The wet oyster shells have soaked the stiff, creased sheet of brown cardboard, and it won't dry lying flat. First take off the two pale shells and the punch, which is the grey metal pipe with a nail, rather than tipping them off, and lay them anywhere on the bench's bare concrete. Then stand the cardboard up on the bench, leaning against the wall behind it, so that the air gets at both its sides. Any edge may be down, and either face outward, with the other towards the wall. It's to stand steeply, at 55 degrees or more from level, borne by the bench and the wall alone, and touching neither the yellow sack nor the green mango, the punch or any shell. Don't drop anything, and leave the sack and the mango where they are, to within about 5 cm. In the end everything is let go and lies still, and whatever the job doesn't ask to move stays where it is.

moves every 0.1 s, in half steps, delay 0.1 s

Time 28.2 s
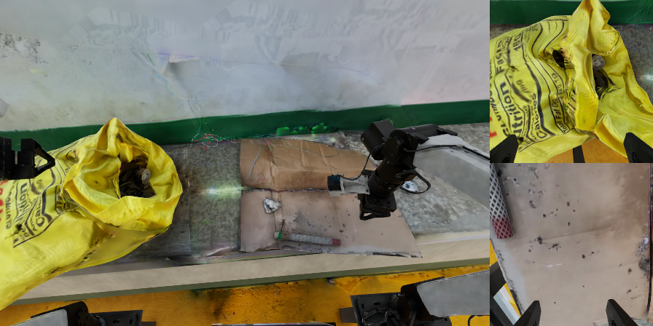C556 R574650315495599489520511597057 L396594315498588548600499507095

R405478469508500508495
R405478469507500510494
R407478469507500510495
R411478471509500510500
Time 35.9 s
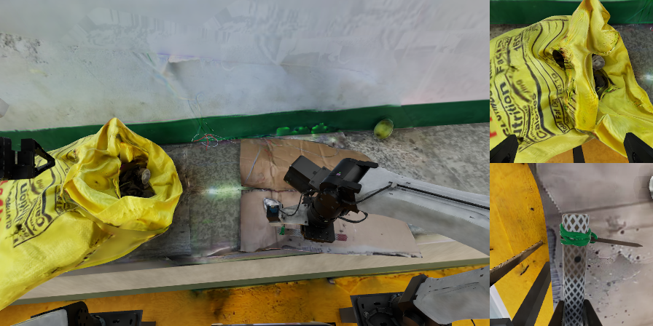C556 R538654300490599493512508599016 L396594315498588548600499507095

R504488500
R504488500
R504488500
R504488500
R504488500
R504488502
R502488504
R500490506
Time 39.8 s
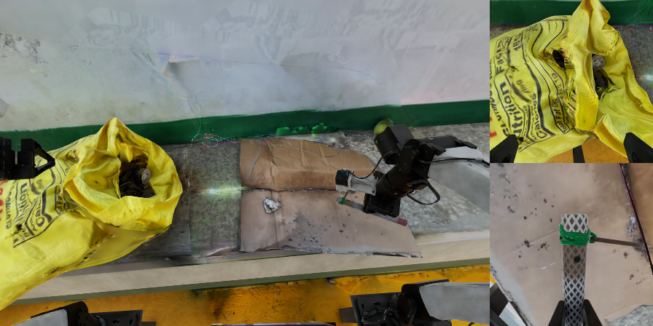C556 R581651316492600499543504590016 L396594315498588548600499507095

R564516509490504499500
R579514518492510500500
R561512513494506500500
R557512513494504500500
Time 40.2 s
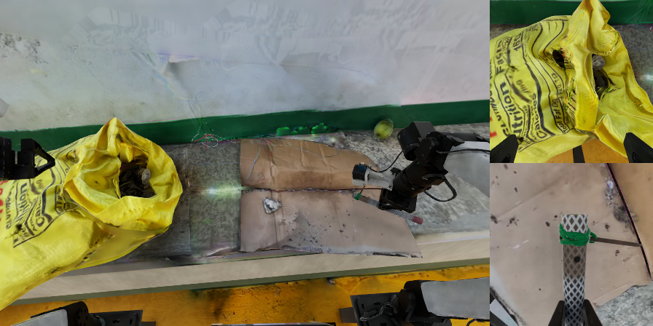C556 R592652318492600498549505587016 L396594315498588548600499507095

R563514515492504500500
R577516520492510500500
R561516513492508500500
R558514511492506500500
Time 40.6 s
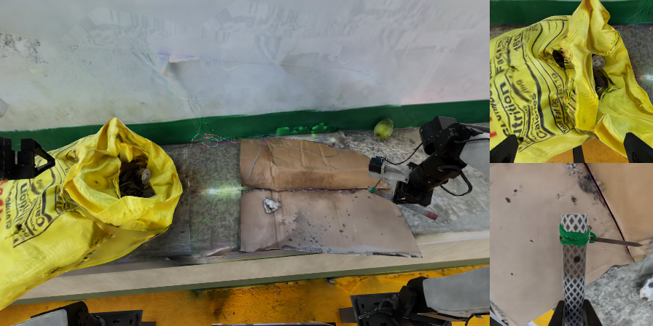C556 R603652322493600499555505583016 L396594315498588548600499507095

R563514513492506502500
R577514520492510502500
R560516509492508502500
R556518507492506502500
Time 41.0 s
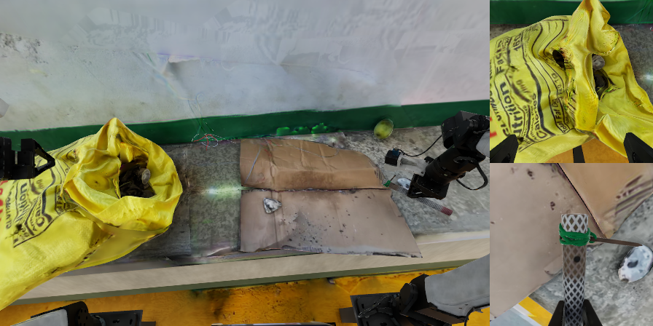C556 R614652327494600500561504579016 L396594315498588548600499507095

R558518509490508503500
R573518518492510504500
R560520509492510504500
R556520505490508503500
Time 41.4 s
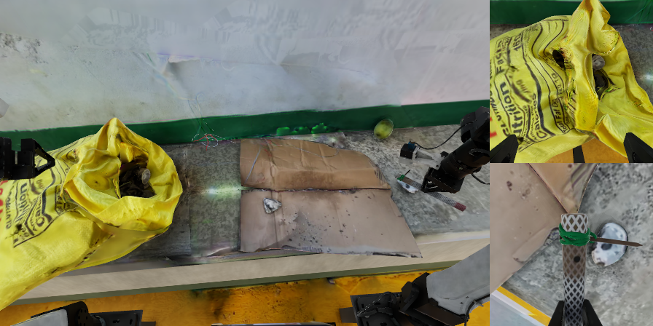C556 R625652331495600500566503575016 L396594315498588548600499507095

R558520507490508503500
R573520516490512503500
R558522505492510504500
R556526503490512503500
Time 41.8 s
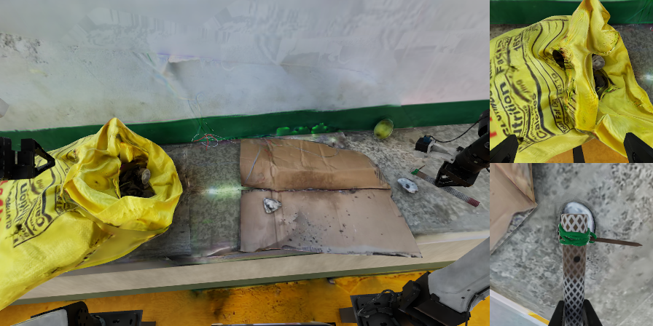C556 R636652335496600501571502570016 L396594315498588548600499507095

R554530505490512505500
R569532516490516505500
R554532505490514505500
R538552496490510505500
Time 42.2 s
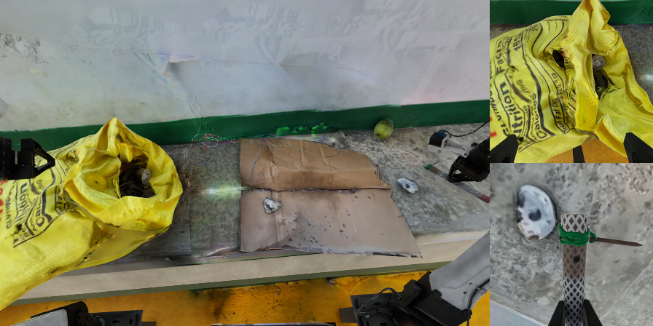C556 R648653339497600501576501565016 L396594315498588548600499507095

R520566491490506507500
R518572495490504507500
R516574497492502506500
R512566499496502504500
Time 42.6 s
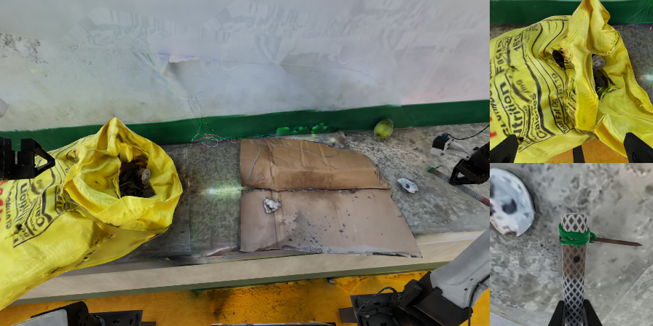C556 R651659339495600498578505563016 L396594315498588548600499507095

R506556498
R500556494
R497560490494500506500
R497558488494500506500
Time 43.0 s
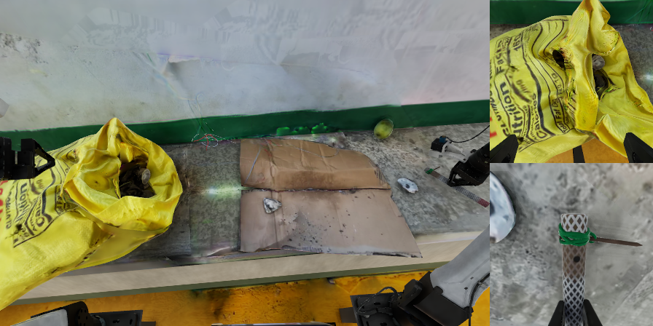C556 R653662340497600500578503562016 L396594315498588548600499507095

R495558488492500506500
R495556486492500506500
R495556486492500508500
R493554486492500508500
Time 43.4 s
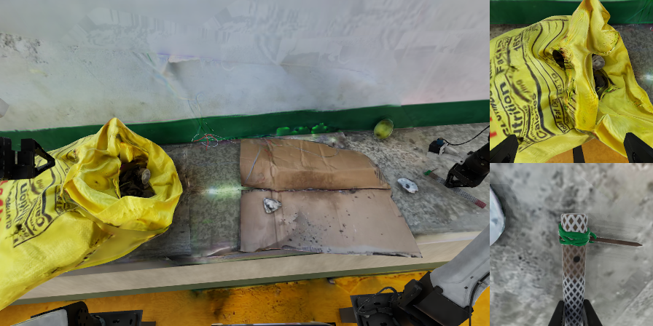C556 R654665340497600500578502563016 L396594315498588548600499507095

R493548484492500508524
R491544484492500508524
R491540484492500508515
R491540482492500508500
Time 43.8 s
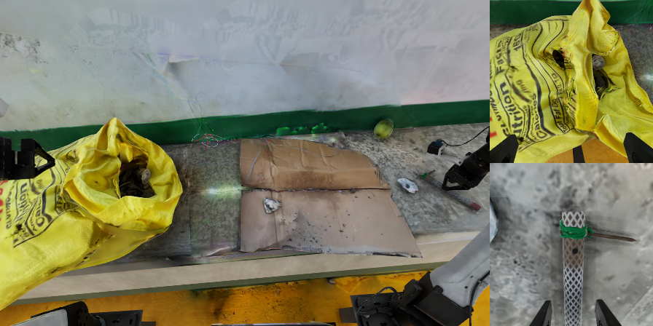C556 R654666341497600500578502563039 L396594315498588548600499507095

R491540482492500508500
R491540482492500508500
R491540482492500508500
R491540482492500508500
R491536484494500506500
R495522490496500504500
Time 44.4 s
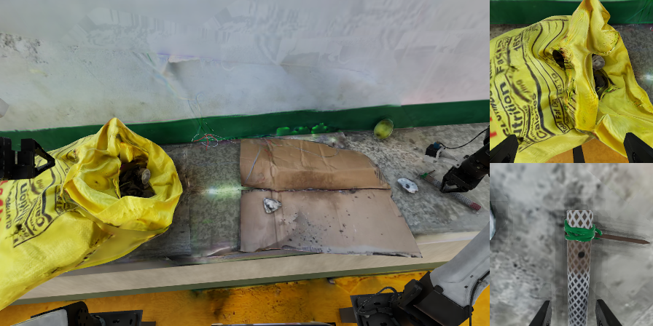C556 R653670339496600498578505562039 L396594315498588548600499507095

R498508498
hold
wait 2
R498458500
R496412500
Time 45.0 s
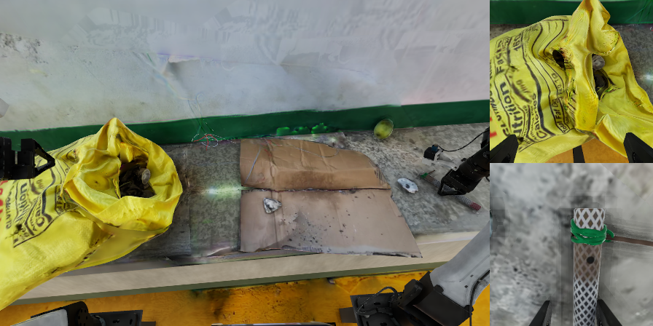C556 R653671338495600497578506562039 L396594315498588548600499507095

R464386498500496502500
R430376496500492500500
R403402485500490502506
R386432488498488502506
